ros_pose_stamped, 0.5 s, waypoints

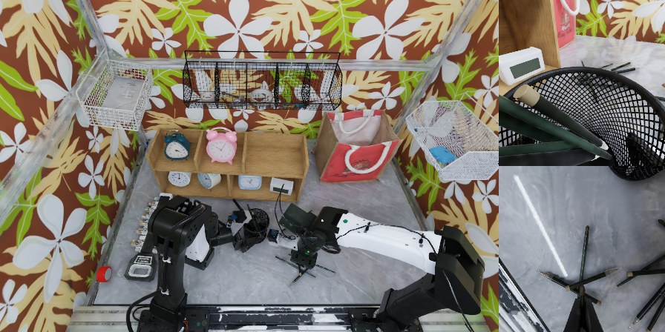R 165 -61 81, 4 13 -99, 93 -36 -1, 5. L 282 66 47, 34 -92 -19, -94 -35 1, 83. Camera -124 97 872, 64 -1 -77, 0 -100 1
right_pose: {position: {x: 0.1648, y: -0.0606, z: 0.0812}, orientation: {x: -0.823, y: -0.564, z: -0.054, w: 0.043}}
right_gripper: {position: 0.0046}
left_pose: {position: {x: 0.2819, y: 0.0658, z: 0.0465}, orientation: {x: 0.636, y: -0.437, z: 0.520, w: 0.366}}
left_gripper: {position: 0.0832}

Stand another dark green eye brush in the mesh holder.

right_pose: {position: {x: 0.1818, y: -0.0422, z: 0.1834}, orientation: {x: -0.804, y: -0.536, z: -0.218, w: 0.133}}
right_gripper: {position: 0.0000}
left_pose: {position: {x: 0.2818, y: 0.0657, z: 0.0465}, orientation: {x: 0.636, y: -0.437, z: 0.520, w: 0.367}}
left_gripper: {position: 0.0775}
